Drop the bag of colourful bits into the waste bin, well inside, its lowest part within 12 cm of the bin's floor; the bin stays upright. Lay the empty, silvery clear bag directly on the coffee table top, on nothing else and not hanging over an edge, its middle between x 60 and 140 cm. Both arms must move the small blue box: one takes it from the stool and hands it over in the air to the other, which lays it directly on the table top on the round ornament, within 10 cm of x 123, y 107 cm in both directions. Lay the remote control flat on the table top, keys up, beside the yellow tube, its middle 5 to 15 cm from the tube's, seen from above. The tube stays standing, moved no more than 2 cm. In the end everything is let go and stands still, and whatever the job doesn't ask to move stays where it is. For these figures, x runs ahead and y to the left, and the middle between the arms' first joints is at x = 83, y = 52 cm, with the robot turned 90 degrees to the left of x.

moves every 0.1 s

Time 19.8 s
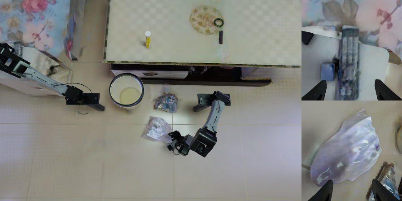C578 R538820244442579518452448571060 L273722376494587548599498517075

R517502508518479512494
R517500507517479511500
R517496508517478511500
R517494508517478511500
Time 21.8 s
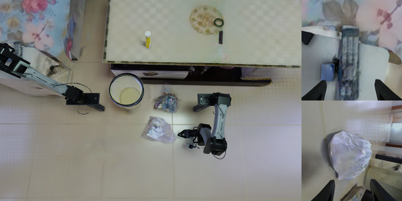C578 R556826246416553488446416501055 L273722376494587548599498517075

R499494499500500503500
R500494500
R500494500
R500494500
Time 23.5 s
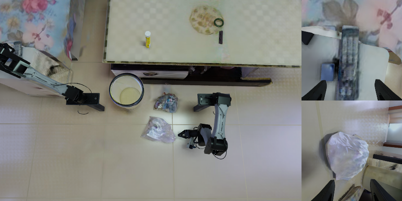C578 R556824246415551488449414501055 L273722376494587548599498517075

hold
hold
hold
R503515500500499500500 L498509507502501501500
R506529499 L495519513504503501500
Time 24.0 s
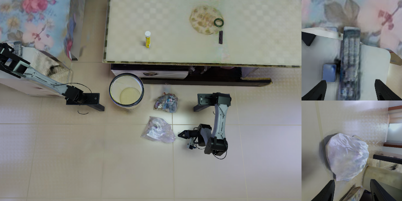C578 R556825244415551487449414503055 L271722377491586549599500517075

R506542500501498500500 L496529517505504500500
R504548508503498499500 L500538519506506497500
R498543512504499500500 L503542518506507496500
R494538510505499500500 L505540518506507497500
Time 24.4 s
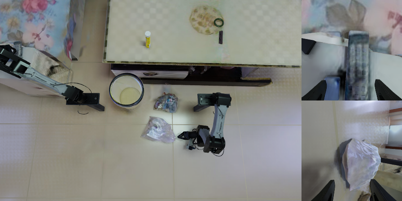C578 R557837241415550484449414504055 L267732381491583555599501515075

R487529509505499499500 L507534515504506497500
R480522509505500499500 L509528512502505497500
R477516510506500499500 L509521511501504497500
R479515509507498498500 L509518510501504498500
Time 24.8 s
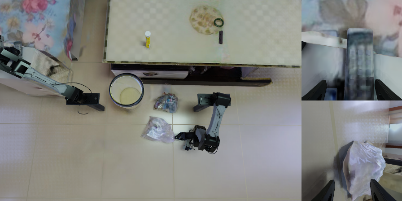C578 R551841240414549486450414506055 L267738382493582556599500513075

R487513509507497498500 L509514509501504498500
R489513510506497498500 L509511507501503498500
R490513510506497498500 L509510506501503498500
R490513510505498498500 L509509506501503498500
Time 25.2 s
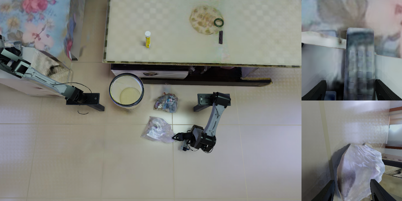C578 R546841240414549486450414504055 L267740383493582556599500513075

R492513510505498498500 L509508506501503498500
R493512509504497498500 L509508506501503498500
R493512510504498498500 L507506505
R496513511504498498500 L504504504
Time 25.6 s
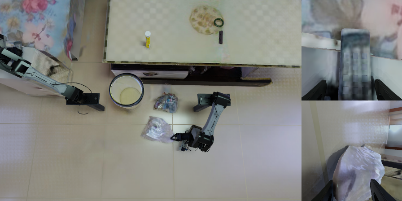C578 R543841239414549486450414503055 L269741384495582557599498511075

R497513510504498498500 L502503502
R496512510504498498500 L501502500
R496512510503499498500
R497511510503499498500
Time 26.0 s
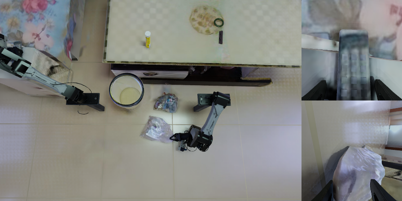C578 R541841239414550486450414502055 L269741385496582558599498510075

R499511510503499498500
R500511510503499498500
R500511510503499498500
R501511510503499498500
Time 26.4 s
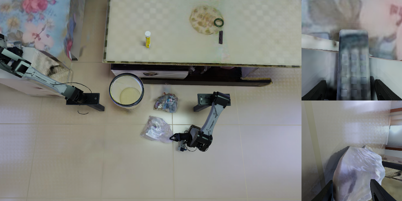C578 R541842239415550486449414502055 L269741385496582558599498510075

R501511510503499498500
R501509509503499498500
R501506507
R500503502
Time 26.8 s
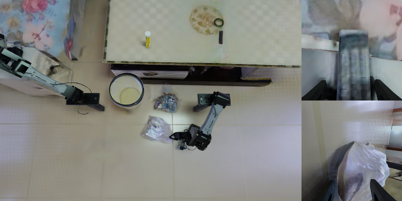C578 R541844241415552487448415499055 L269741385496582558599498510075

hold
hold
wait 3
R499500501
R498500501499500501500
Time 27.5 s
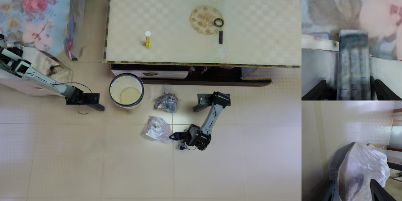C578 R541844241416552486448415499055 L269741385496582558599498510075

R497499501
R496499500
R496499500499501500500
R496499499
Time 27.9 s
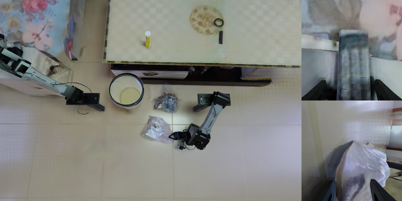C578 R540844242415551487448414500055 L269741385496582558599498510075

R496499498
R496499498
R497499497
R499499498
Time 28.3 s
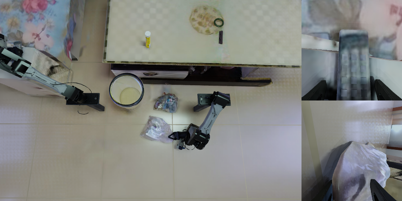C578 R539844242415551487448414501055 L269741385496582558599498510075

R499499498
R500499498
R500499498
R500499498
hold
hold
R500499498
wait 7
R500503499 L500501499499500500460
R501507499 L500501499499500500460
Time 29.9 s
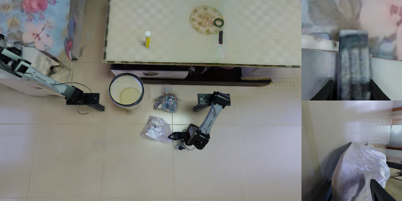C578 R538844241415551486449414502055 L269741385496581558600498510050

R502509500500500500484 L500501499499500500460
R505513506501500500484 L500501499499500500460
R506512509502500499460 L500501499499500500460
R506509509503500499460 L500501499499500500460
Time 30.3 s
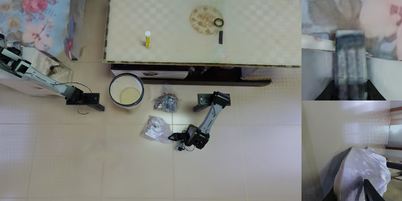C578 R538845239414549485450414504036 L269741385496581558600498510046

R507508509503500498465
R507508509503500498465
R507508509503500498465
R506503509503500498490
R505498509503500498490
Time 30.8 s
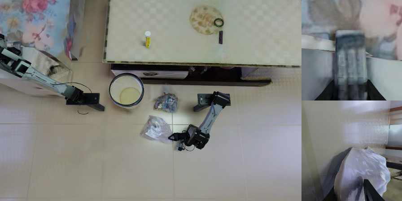C578 R538845239414549486450413504035 L269741385496581558600499510046

R505493509503500498490
R503488505
R501480500
R499474495
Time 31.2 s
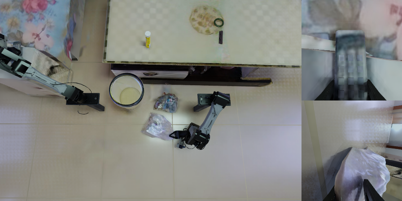C578 R540844245415551489448414499035 L269741385496582558600499510046

R496473489496499500490
R493472485495499501490
R492474485495500502490
R493476487496500502490
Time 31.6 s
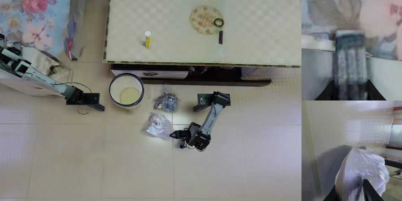C578 R540838245416552488447415499034 L269741385496582558600499510046

R493478488496500502490
R493478489497500502490
R493478488497500502490
R492478488496500502490
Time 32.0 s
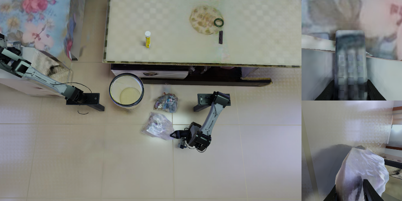C578 R541835245416552488447415499034 L269741385496582557600499510046

R492479488496500502490
R493483488497500502490
R493486489497500502490
R493487489497500502490
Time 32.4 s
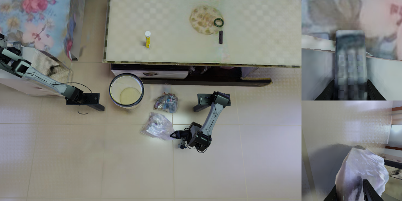C578 R540834244416552488447415499033 L269741385496582557600499510046

R493487490497501502490
R493487489497500502490
R493489490497500502490
R496493494
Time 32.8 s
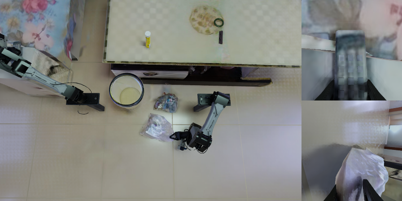C578 R539831241415551486449414502033 L269741385496582557600499510046

R499498500
hold
hold
R496486499502501500490 L500498500
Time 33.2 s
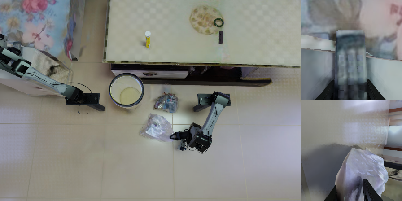C578 R539830242415551486449414501033 L269741385496582557600499510046

R492471498503502500490 L500496500501499500490
R487460495504502501490 L499494500
R487467495502502502490 L500495500
R488469501504503502490 L500491500
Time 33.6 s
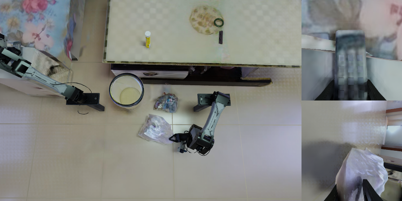C578 R536818238414550487449414500033 L269741385496582557600499510046

R490470508507503502490 L500488500
R487463509507504503490 L499484501
R487469505505503503490 L498484502
R487467507505504503490 L498480503503500501490
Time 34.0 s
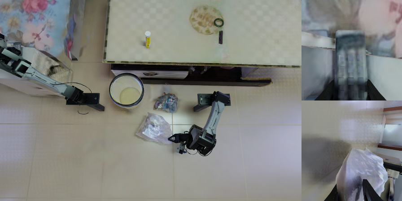C578 R533807239413549490451413497032 L270741384497583555599497510046

R489467511507504503490 L498476504504500501490
R487461513507505503490 L497472505505500502490
R488468510505504503490 L496472507505500503490
R488468512505504504490 L496466508506501503490
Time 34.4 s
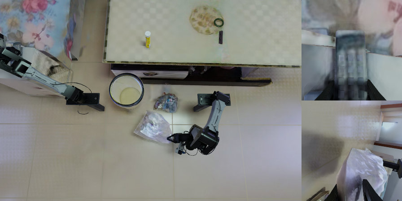C578 R529795240412547494453412495032 L270739383498585553599496511046

R490467516507505503490 L496461507506501503490
R489462519508505503490 L496458508507501503490
R489467514505505503490 L496462509507501504490
R490468516505505503490 L507463513506502504490
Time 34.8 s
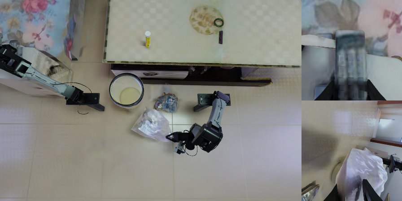C578 R526784244411545499455411493032 L269733383497585553599497511046

R492469521506505503490 L520464516505503503490
R491464524507506503490 L532459519504505503490
R492471519506505503490 L528451519505504505490
R493470520506506503490 L527442520507504509490
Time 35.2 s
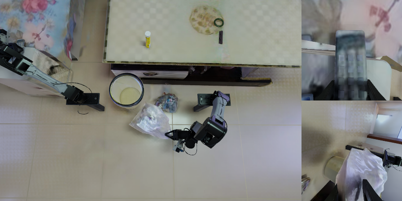C578 R524773248409542504458410491032 L278735386503587549600493507046

R494470525507506502490 L530442518507503509490
R493465529507507503490 L537448517506504508490
R493472523505506503490 L531454516506503507490
R495474525506507502490 L533455512506502506490
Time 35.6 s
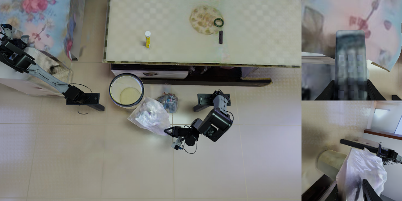C578 R521762255409539510460409489032 L289730390502588547600497502046

R497474529507507502490 L535456507507501505490
R496467533506508503490 L539453504507501505490
R496474526505507502490 L531453506508502505490
R497476527505507502490 L532453505508501505490
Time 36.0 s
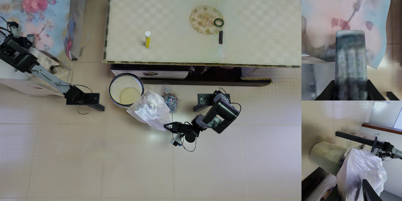C578 R520752262408536517462408489031 L300727391502589545600498500046

R498475530506508502490 L535456502508501504490
R498471536506510502490 L542457499507500503490
R498477529505508502490 L533457502508500504490
R499477529505508502490 L533458505509500504490
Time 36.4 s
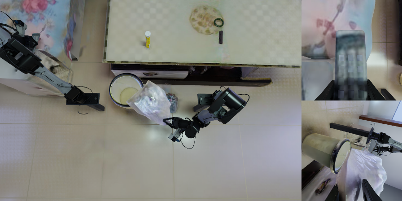C578 R518743271409533524464407489031 L311722389502590544600498499046

R501479533506509501490 L536462505508500503490
R501473538505511502490 L544464505507500502490
R500479530504509502490 L536465506508500502490
R502480531504509502490 L534466509508500502490
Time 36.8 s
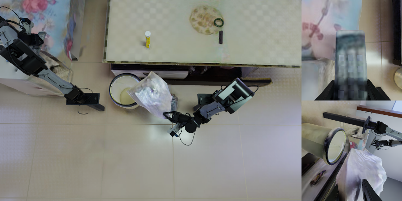C578 R518734280410529532466406491031 L323719390503590543600497498046

R503481534505510500490 L536469511507500502490
R504476539505512501490 L542471513507500502490
R502480530504510502490 L535471512508500502490
R504482531504510501490 L533471513508499502490
